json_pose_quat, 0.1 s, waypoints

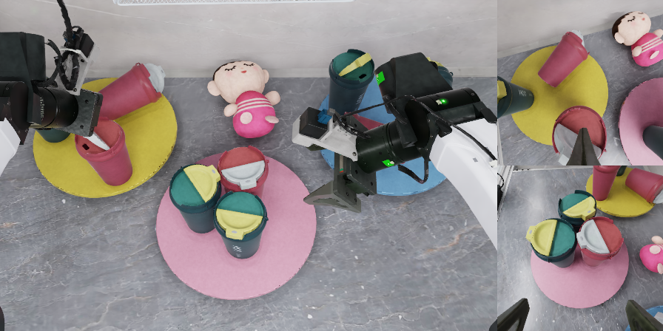R 359 -83 233, 6 74 -67, 100 -9 -1, 93. L 478 274 233, 58 -19 -80, -30 -95 0, 0. Camera -4 -6 866, 51 3 -86, 1 -100 -2
{"right": {"position": [0.359, -0.083, 0.233], "rotation": [0.277, -0.675, -0.616, -0.296], "gripper": 0.093}, "left": {"position": [0.478, 0.274, 0.233], "rotation": [0.050, 0.936, -0.144, 0.316], "gripper": 0.000}}

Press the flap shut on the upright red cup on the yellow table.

{"right": {"position": [0.358, -0.083, 0.233], "rotation": [0.285, -0.674, -0.614, -0.296]}, "left": {"position": [0.457, 0.289, 0.219], "rotation": [0.045, 0.937, -0.139, 0.317], "gripper": 0.001}}
